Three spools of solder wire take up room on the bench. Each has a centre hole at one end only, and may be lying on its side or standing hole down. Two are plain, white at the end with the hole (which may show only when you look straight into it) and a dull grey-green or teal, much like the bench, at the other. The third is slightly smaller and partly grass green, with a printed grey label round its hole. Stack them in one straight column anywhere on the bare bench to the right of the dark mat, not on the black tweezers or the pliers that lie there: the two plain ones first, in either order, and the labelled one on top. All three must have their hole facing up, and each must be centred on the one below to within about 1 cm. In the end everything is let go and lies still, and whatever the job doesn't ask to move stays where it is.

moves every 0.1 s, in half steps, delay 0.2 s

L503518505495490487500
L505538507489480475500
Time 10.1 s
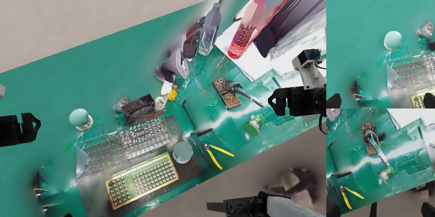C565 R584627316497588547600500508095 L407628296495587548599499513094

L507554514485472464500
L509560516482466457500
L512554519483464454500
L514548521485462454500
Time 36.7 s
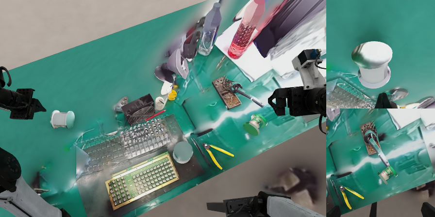C565 R584628316497588547600500508095 L393674329524596517507481598007

L513522497495492503540
L504510499499490506540
L502508498499490506528
L503508496498490508512
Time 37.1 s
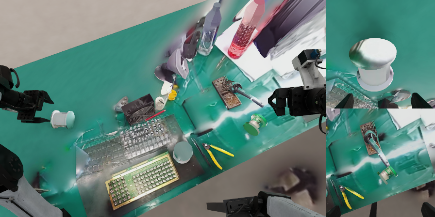C565 R584628316497588547600500508095 L397678329525596514506484598074

L503506496498492508505
L500500498500492508500
L495494497502494509500
L493490496503494507500
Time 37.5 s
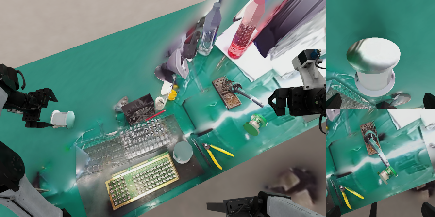C565 R584628316497588547600500508095 L399682329525596513504486599094

L491486496503496507500
L491484496503496507500
L493484494503496507500
L491484494503496507500
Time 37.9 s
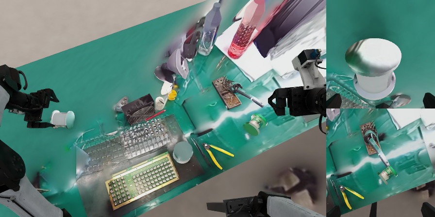C565 R584628316497588547600500508095 L399683329524596513503486599094

L491484494503496507500
L491484494503496507500
L493484494503496507500
L493484494503496507500
L491484494503496507500
L493484494503496507500
L493484494503496507500
L493484492503498507500
L493482492503498507500
L493482492503498507500
L491482494503498507500
L493482494503498507500
L493482494503498507500
L493482494503498507500
L493482494503498507500
L491482494503498507500
L493484494501498506500
L495490495
L497496495
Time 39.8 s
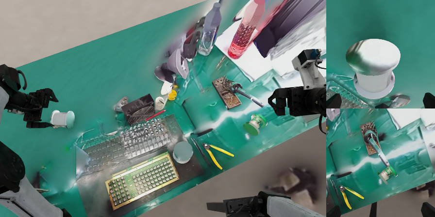C565 R584628316497588547600500508095 L399682329523596514502485599094

L497496495
L499496496
L503518495494498499500
L508542491487500495500
L512558490483500494500
L515572489479502494500
L515576489479502494500
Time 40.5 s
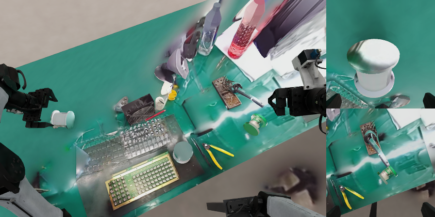C565 R584628316497588547600500508095 L399682329522597514503486599094

L510560490483500494500
L508550491485500495500
L506544493487500495500
L506546493487500495500
